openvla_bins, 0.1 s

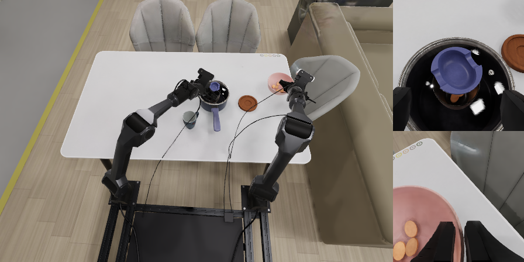R 482 -219 1034, 33 -35 88, 82 57 -8, 7. L 67 -205 1025, 46 -18 87, 77 57 -29, 79. Camera 955, -1 -48 -88

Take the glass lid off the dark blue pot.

128 127 127 128 128 128 1 128 128 129 128 128 128 255
